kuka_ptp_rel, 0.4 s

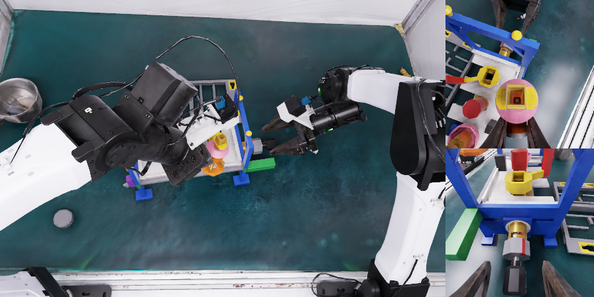R joints 5 128 83 -65 -65 -109, 335 -127 64, -21 90 -39, 98 20 -7, 59. L joints -45 83 71 -46 12 13, 234 26 192, 23 -51 -83, -88 -47 4, 20. Camera -14 21 724, 44 -5 -90, -2 -100 5

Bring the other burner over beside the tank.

R: GRIP(59.2)
L: PTP_REL {A1 -3.40, A2 -0.82, A3 -8.46, A4 8.41, A5 4.35, A6 5.04}
L: GRIP(0.0)
